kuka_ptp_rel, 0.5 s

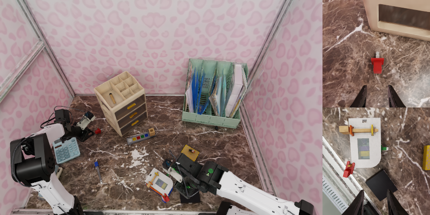R joints 56 59 48 -60 0 0, 122 -127 141, 18 27 -95, 82 -57 0, 40. L joints 18 106 65 -25 26 47, 412 354 62, 47 -31 -83, -57 -82 -2, 34. Camera -103 -57 912, 63 2 -77, 1 -100 -1

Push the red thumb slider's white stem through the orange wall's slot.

R: GRIP(40.0)
L: PTP_REL {A1 0.03, A2 0.06, A3 0.08, A4 0.01, A5 0.01, A6 0.00}
L: GRIP(33.1)
